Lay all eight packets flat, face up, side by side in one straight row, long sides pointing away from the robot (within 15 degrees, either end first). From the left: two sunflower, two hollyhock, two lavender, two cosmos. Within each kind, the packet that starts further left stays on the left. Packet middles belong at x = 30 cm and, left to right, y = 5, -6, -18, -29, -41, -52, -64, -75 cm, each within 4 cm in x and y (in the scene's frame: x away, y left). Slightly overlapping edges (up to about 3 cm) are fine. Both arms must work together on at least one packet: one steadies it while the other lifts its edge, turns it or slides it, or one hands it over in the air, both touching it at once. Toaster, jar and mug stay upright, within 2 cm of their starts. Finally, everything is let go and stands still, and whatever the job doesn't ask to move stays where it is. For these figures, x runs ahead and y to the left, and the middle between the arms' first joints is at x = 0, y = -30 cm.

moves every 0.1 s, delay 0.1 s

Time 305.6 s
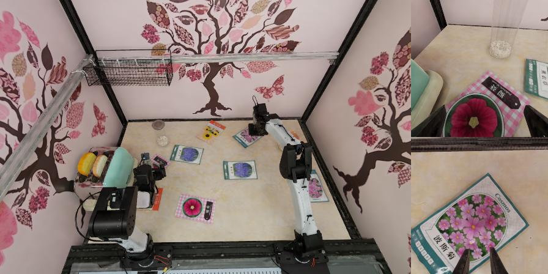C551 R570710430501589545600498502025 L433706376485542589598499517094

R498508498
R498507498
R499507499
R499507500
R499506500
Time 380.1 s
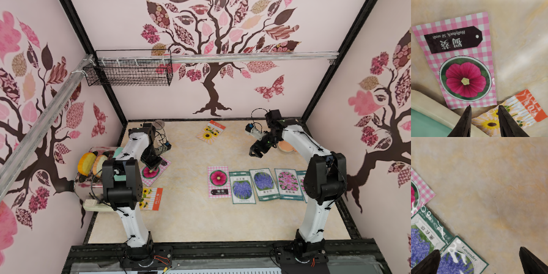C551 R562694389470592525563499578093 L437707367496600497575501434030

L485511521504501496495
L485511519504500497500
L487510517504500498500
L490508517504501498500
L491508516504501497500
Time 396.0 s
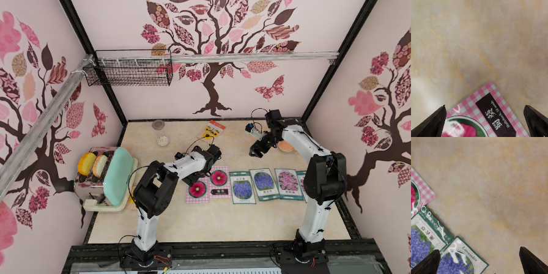C551 R562694389470592525563499578093 L480713367462586534553491584094

L495492493
L496494495
L498497496
L499500498
hold
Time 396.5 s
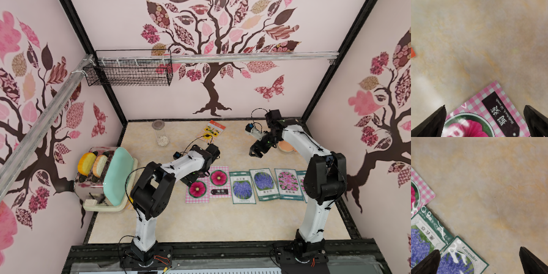C551 R562694389470592525563499578093 L478710365462587532554493584094

hold
hold
L490494491495504500500
L480486483490509500500
L471482475485514499500
L468481472483517499500
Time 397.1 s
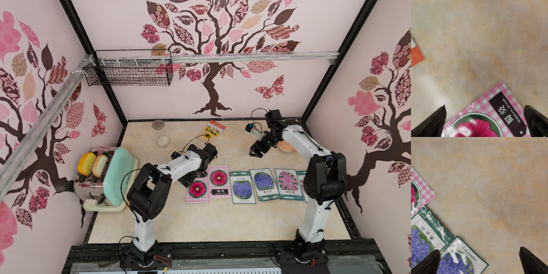C551 R562694389470592525563499578093 L474707362465589528558497581094

L469488469481520499500
L471494468480521499500
L472498468479522498500
L473499468480522497500
L473500469481523496500
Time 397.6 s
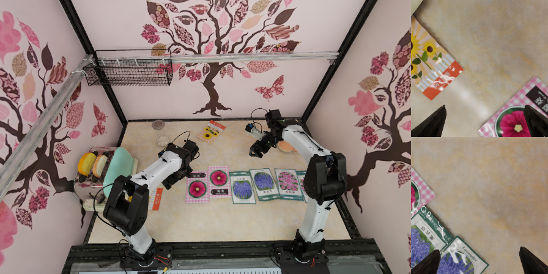C551 R562694389470592525563499578093 L461702351473595516574510567094

L473501468481523496500
L474503469482524495500
L474505470482524494500
L474507470483524493500
L474508471483524493500
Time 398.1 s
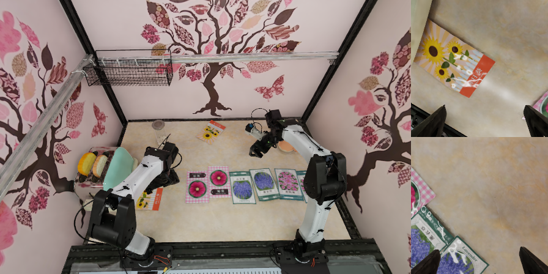C551 R562694389470592525563499578093 L449701339481598501588516545094

L475510471484525492500
L475511471484525491500
L476514473485524490500
L479515476487522491500
L485514481490520492500
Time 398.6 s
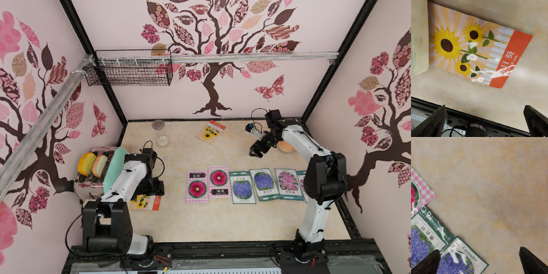C551 R562694389470592525563499578093 L437705327490598486597513521094

L489513486493517492500
L492512490495514493500
L493512493496511494500
L495511496497509496500
L496510498498508496500
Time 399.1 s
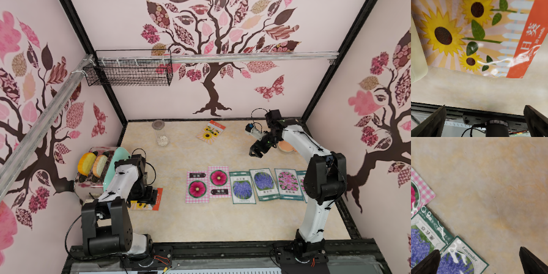C551 R562694389470592525563499578093 L433709321494598479600508505094

L496510499499506497500
L496511498498505497500
L496511498498505497500
L497510499498504497500
L498508500499503498500
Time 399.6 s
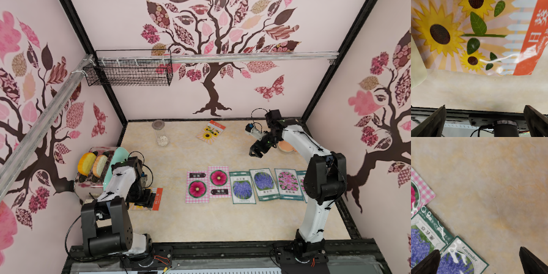C551 R562694389470592525563499578093 L431710319495597477600505498094

L500507502
L501507502
L501506502
L501506502
L501506501
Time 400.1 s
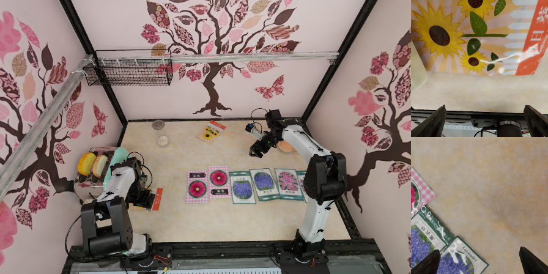C551 R562694389470592525563499578093 L430711319495597478600504496094

L501505501
L501503500
hold
hold
hold
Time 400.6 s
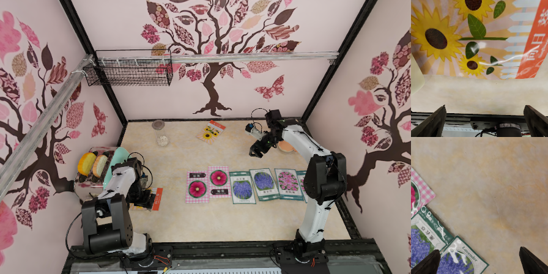C551 R562694389470592525563499578093 L431712319496597477600504496094

hold
L501512497496499498500
L502525494492499497500
L503529490488499496500
L503526490487499496500
L502518496492499497500
L501515498496499498500
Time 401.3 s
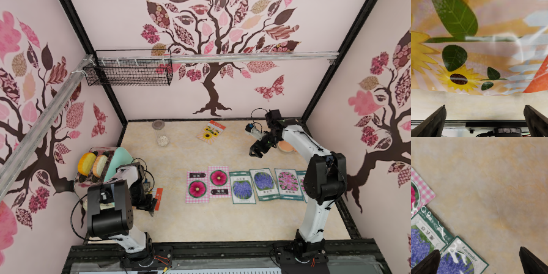C551 R562694389470592525563499578093 L432722315501593462600498498094

L501508505
L501502510
L500502519500502500500
L500502528501504500500
L499502539504512500500
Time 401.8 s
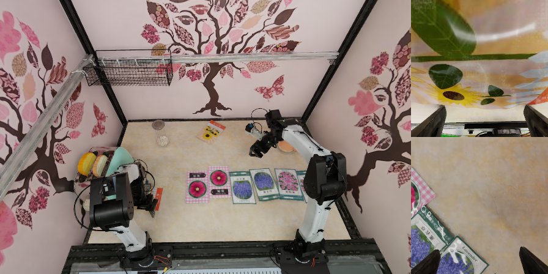C551 R562694389470592525563499578093 L432723316502590457600497498094

L498502547507519500500
L500502550508524500500
L501502550507527499500
L504502549506528499500
L505502549505528499500
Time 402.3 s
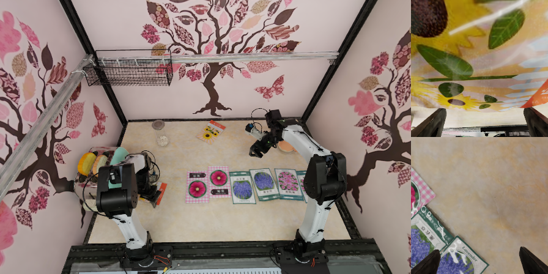C551 R562694389470592525563499578093 L432723331492592462596497473094

L509502547504528499500
L511503546504528499500
L515503544503529499500
L518503544503529499500
L518503539502525499500
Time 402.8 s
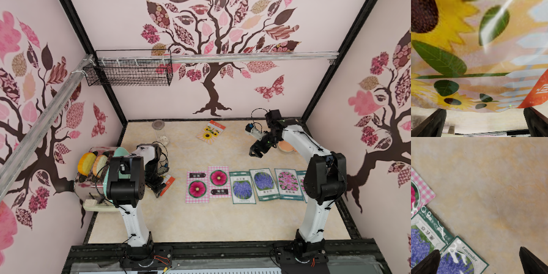C551 R562694389470592525563499578093 L436723346481593468582497442094

L517503534502522499500
L513504524501515499500
L509504518501511499500
L504500511502507499500
L500497508504505499500
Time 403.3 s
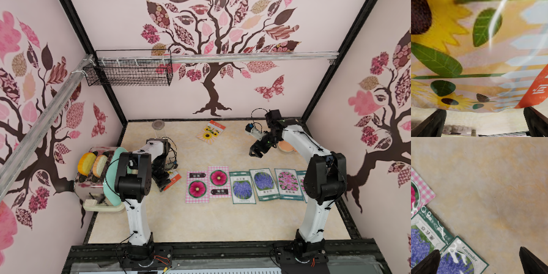C551 R562694389470592525563499578093 L439723352476593471570496429094

L498489508507504499500
L496482508510504499500
L497468509511504499500
L497454508510503499500
L497461507507502500500
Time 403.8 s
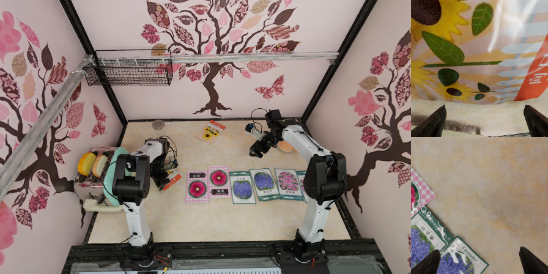C551 R562694389470592525563499578093 L439718354476595479567500426094

L498472504504501500500
L498484501
L498489499
L499489500
L499489501
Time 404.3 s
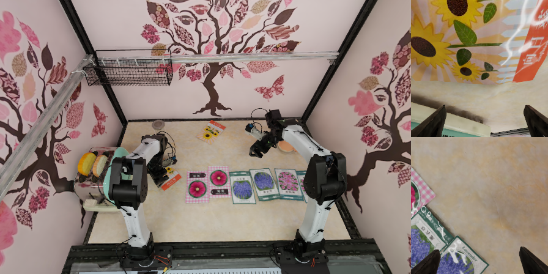C551 R562694389470592525563499578093 L438714354476595480566501425094

L499489502
L500491503
L500494503
L500498501
hold
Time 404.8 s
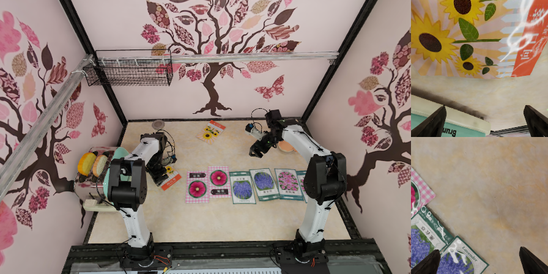C551 R562694389470592525563499578093 L438711355476595482566503425094

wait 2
L501491508506496498500
L503481516512493496500
L504476524517490494500
L506476528520487492500
L507484530521486490500
L508491530520486489500
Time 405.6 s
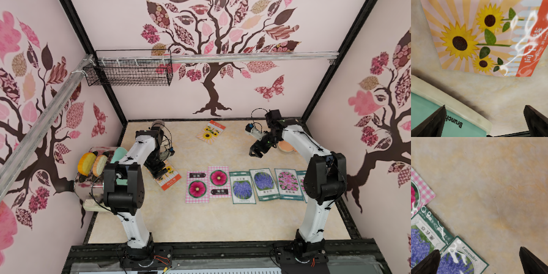C551 R562694389470592525563499578093 L439704361482598496573511433094

L508496532521486489500
L509498533521486488500
L509502533521486487500
L509504533521486486500
L509506535521486485500
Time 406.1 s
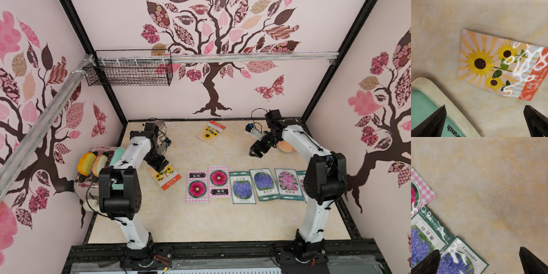C551 R562694389470592525563499578093 L441702371493599516584514448094

L509507536521486485500
L509507538522487484500
L510508539522487484500
L509509538522488484500
L509508537521489485500
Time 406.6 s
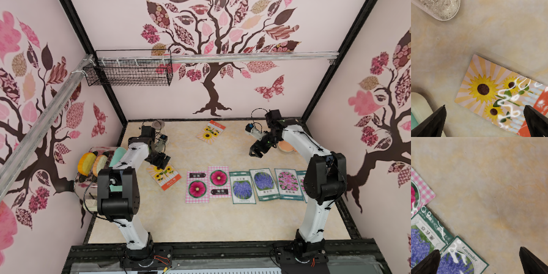C551 R562694389470592525563499578093 L443707380504594534593509465094

L507507533518491487500
L506505529516493489500
L506506525513495491500
L505509521510496492500
L504511518509496493500
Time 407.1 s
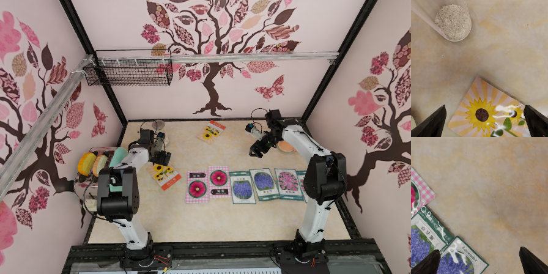C551 R562694389470592525563499578093 L444708387510587548596503474094

L504514516508497494500
L503518514506497494500
L503517513505497494500
L503514511504498495500
L503511509503499497500
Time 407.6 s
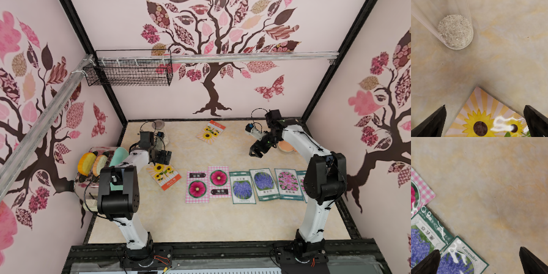C551 R562694389470592525563499578093 L444710390513584553597500477094

L502510507503499497500
L502511506502499498500
L502511506
L502510505
L502505504
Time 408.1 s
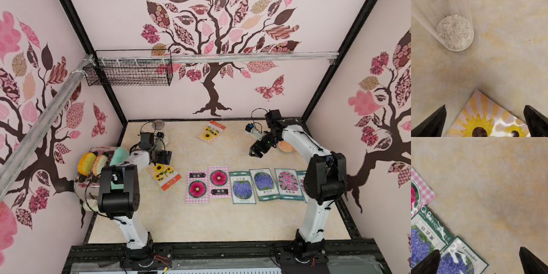C551 R562694389470592525563499578093 L445712391513583554598499478094

L501500503
L501498503
hold
hold
hold
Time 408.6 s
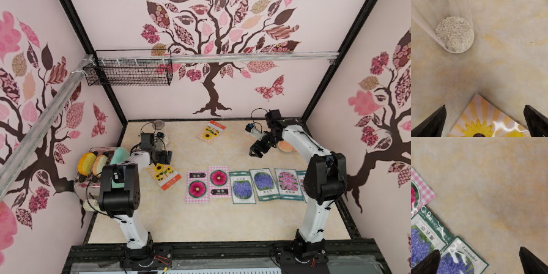C551 R562694389470592525563499578093 L445712392514582556598499478094

hold
L501512498498501500500
L500525496497501500500
L500530495495501500500
L500529494494501500500
L500519497497501500500
L500512500
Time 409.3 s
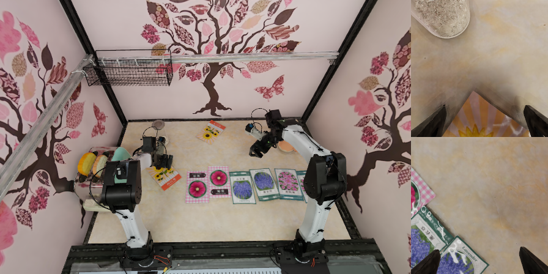C551 R562694389470592525563499578093 L445722390514585550598496478094

L502507495
L503507489499501499500
L503507478
L502507469496502499500
L506507466494510499500
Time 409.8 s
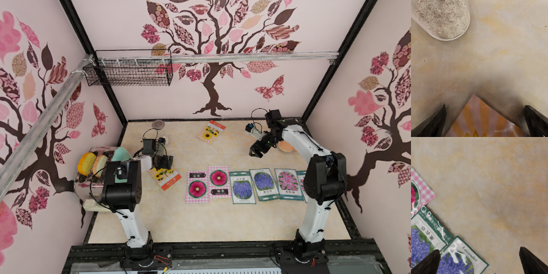C551 R562694389470592525563499578093 L445722389514582555597498477094

L509507468493516499500
L510507471493522499500
L513507469492526498500
L515507465491528498500
L516507463490529498500
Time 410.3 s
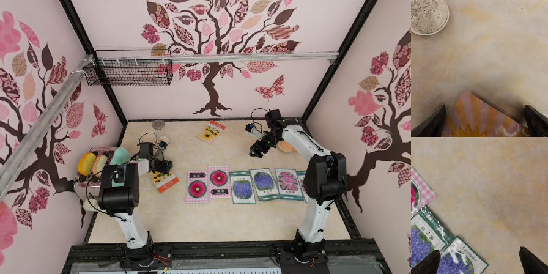C551 R562694389470592525563499578093 L447722384526582551590498457094

L516506461489530499500
L514506459489529500500
L511506458488528500500
L509506457488526501500
L504506457487525502500
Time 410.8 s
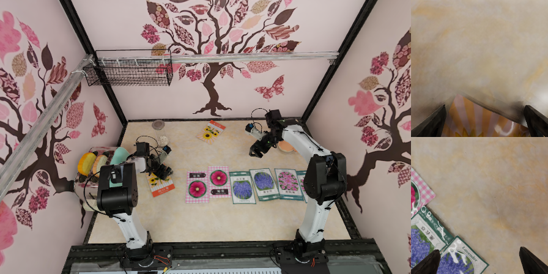C551 R562694389470592525563499578093 L450722376538585538573498431094

L502506457487523503500
L497506456486522504500
L493506456486520506500
L486506454485518509500
L479506452484516512500
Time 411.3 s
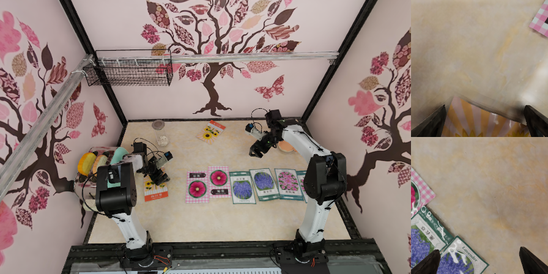C551 R562694389470592525563499578093 L449722368540589523554498416094

L474506454484511513500
L471505456484508515500
L475505462486505513500
L479505468488503512500
L486502476490502510500
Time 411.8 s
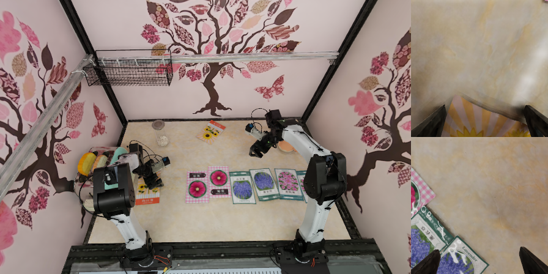C551 R562694389470592525563499578093 L443722361533593515547498412094

L491498482492501508500
L494490488496500507500
L497482494499500507500
L498468496501500506500
L500455499502500504500
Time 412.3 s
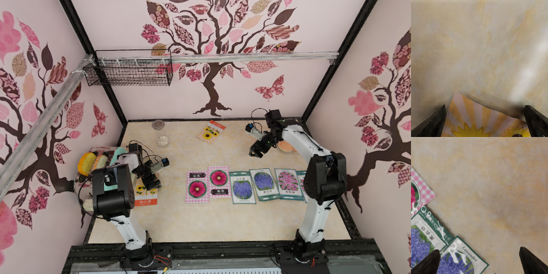C551 R562694389470592525563499578093 L441721360527595514547499412094

L501460499502500502500
L500472497
L501487491
L502492490496500501500
L501492492497500501500
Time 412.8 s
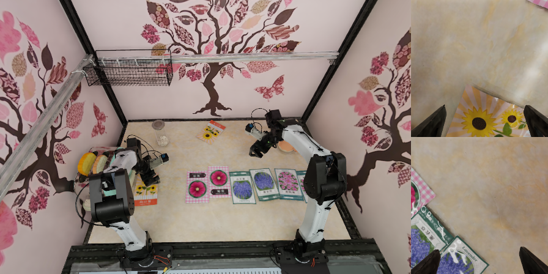C551 R562694389470592525563499578093 L441713361526595516547502412094

L501492494
L500491496
L500492498
L500494500
L500497501
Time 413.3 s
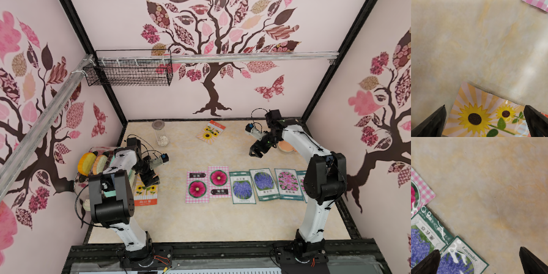C551 R562694389470592525563499578093 L441711360525596515547501412094

hold
hold
hold
L509495511502497499500
L519490521503495498500
L525486528504493497500
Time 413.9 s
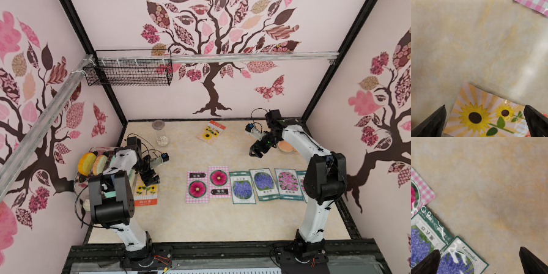C551 R562694389470592525563499578093 L443709361525595516548502412094

L528488533505492496495
L527494533504490495495
L526500534503489494500
L527503536503489494500
L528503538504489494500
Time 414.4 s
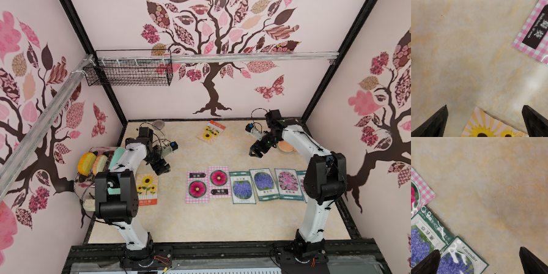C551 R562694389470592525563499578093 L455703373527593525555506417090

L528502539504489494500
L528503540505489494493
L527504542505489494493
L526505541505490494500
L527506542505490494500
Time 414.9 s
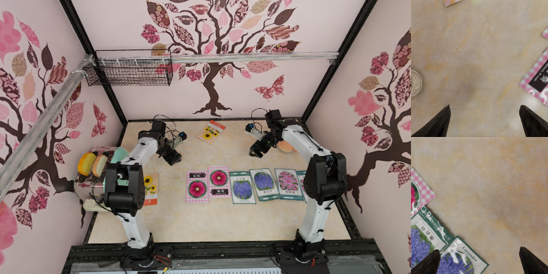C551 R562694389470592525563499578093 L467701387531590532564506423083

L528507542506489494500
L528507542506490494500
L528508543506490494494
L528509544507490494494
L527510543507490494500
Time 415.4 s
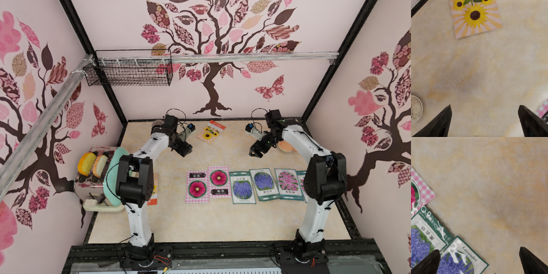C551 R562694389470592525563499578093 L479701400533585540572505430078

L527511543506490493500
L528511544507490493500
L527511544507490493500
L528513543507491493494
L529514543507491493494
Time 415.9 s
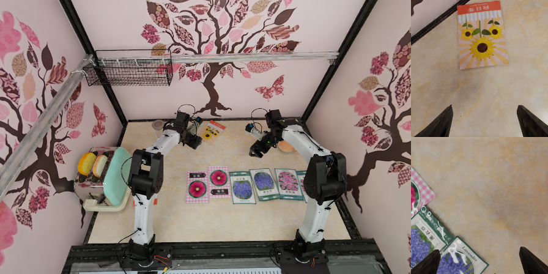C551 R562694389470592525563499578093 L491703414535580548578503438075

L527515543507491493500
L526517541506491493500
L524518538506492493500
L521517535506492494500
L515516528505494496500
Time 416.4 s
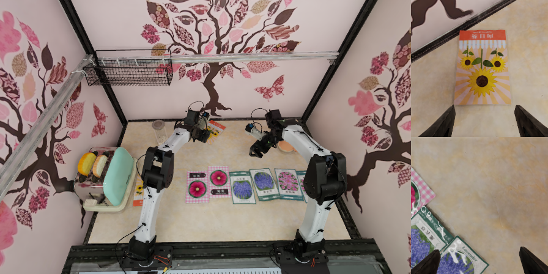C551 R562694389470592525563499578093 L501706427537574556583500445072

L512515524504495496495
L510515521504496497495
L509516520504496497500
L508517518504497498500
L507517516503497498500
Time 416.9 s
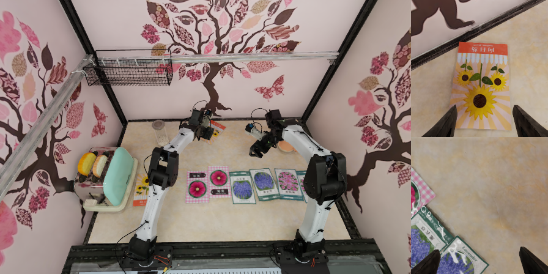C551 R562694389470592525563499578093 L506708432538572559585498448068

L507516515503497498500
L506515515503497498500
L506516514503498499500
L505516513503498499500
L503516510
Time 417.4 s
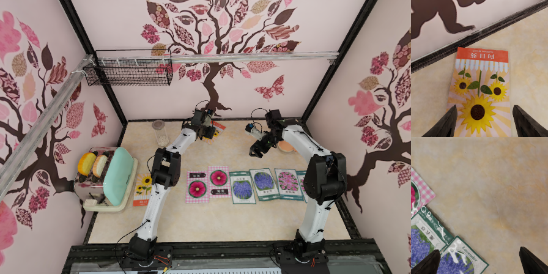C551 R562694389470592525563499578093 L508709435538570561586497450068

L501516508
L501514508
L500514508
L501514508
L500513507
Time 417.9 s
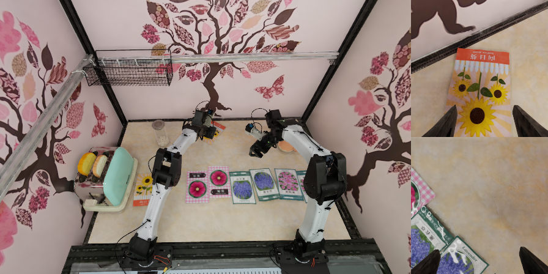C551 R562694389470592525563499578093 L508711436538570561587497450068

L500508505
L500500504
L501494503
L500493502
L500496500
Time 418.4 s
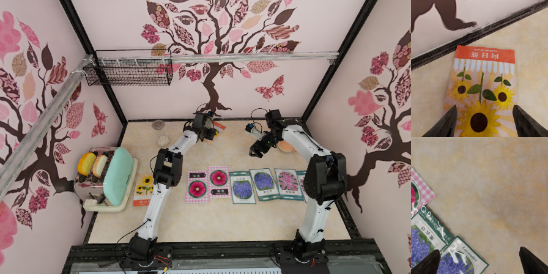C551 R562694389470592525563499578093 L508714437537569562587497451068

L500497499
L500497499
L500498499
L500498499
L500498499
L500498499
L500498499
L500498499
L500498499
L500498499
hold
L501509499
L503520499499501500500
L502526498
L501532497497501501500
L500539497496501502500
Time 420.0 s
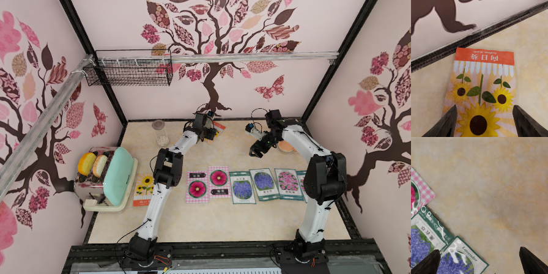C551 R562694389470592525563499578093 L509715437537568563587498451068

L500541498497501502500
L496539494496500502500
L492534491494500503500
L484527485492500504500
L478520481490500505500
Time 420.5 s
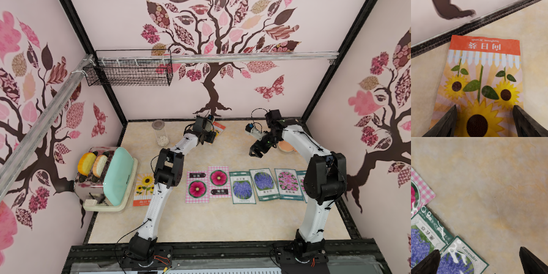C551 R562694389470592525563499578093 L509721437537569562587498450068

L470520470486500508500
L462520463482499509500
L458520461480498510500
L457520461479498510500
L460519461479499510500
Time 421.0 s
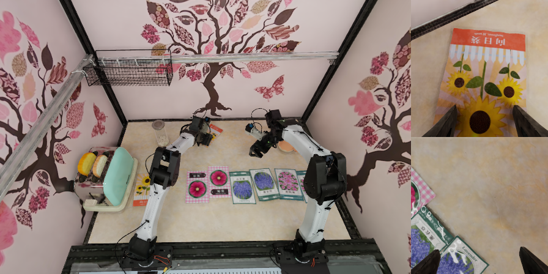C551 R562694389470592525563499578093 L500721429532578554587498451068

L462519460479500510500
L462518458479501511500
L461518457478501511500
L459518457478500511500
L457517457478500510500
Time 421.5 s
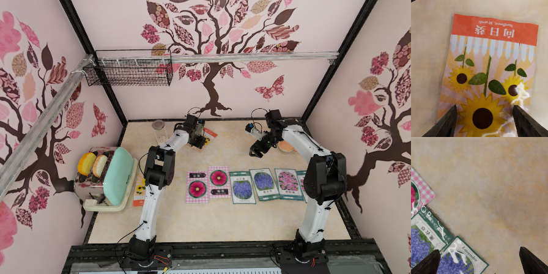C551 R562694389470592525563499578093 L490721420525588541587498451068

L454517455478499511500
L451517454477498511500
L451517451477497511500
L451516450477496510500
L452516447478493510500
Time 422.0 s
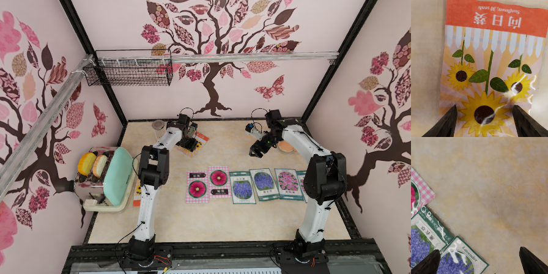C551 R562694389470592525563499578093 L476722410517595527589497454068

L454516445478491509500
L458515442479488508500
L462515440479486507500
L468515437480482506500
L474515435481479505500
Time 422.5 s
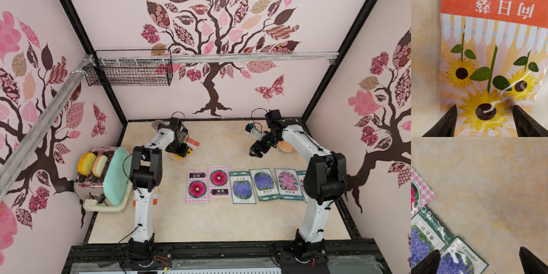C551 R562694389470592525563499578093 L464722397509598515594497466067

L481514433483476504500
L487514434484474503500
L491513441486475502500
L495513449488477501500
L497513460489483501500
